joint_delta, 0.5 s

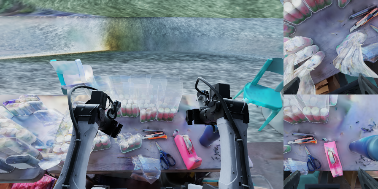R joints -13 79 99 -85 -5 -11, 276 -245 309, 43 0 -90, 0 -100 0, 92. L joints -3 77 87 -82 7 25, 267 166 260, 32 -14 -94, -48 -88 -3, 90. Camera -59 35 844, 68 -3 -73, -3 -100 2

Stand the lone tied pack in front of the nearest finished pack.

L335613431556501721490
